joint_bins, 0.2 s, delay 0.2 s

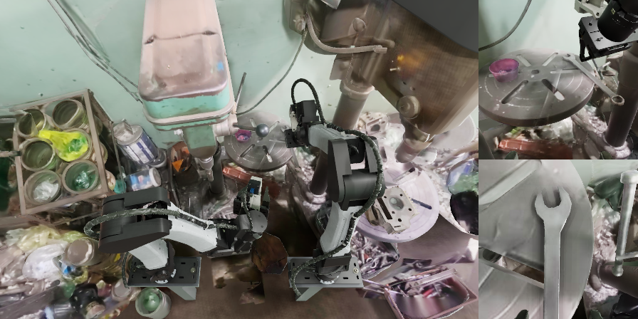R joints 6 105 67 -18 -1 -3, 450 -187 19, 55 8 -83, 17 -99 2, 38. L joints -78 88 24 43 -60 -18, 210 -44 84, 95 -27 -18, -28 -96 -1, 50. Camera -184 -11 817, 56 3 -83, 1 -100 -3

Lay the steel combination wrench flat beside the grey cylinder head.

129 130 125 133 130 131 103 128 128 128 128 128 128 137
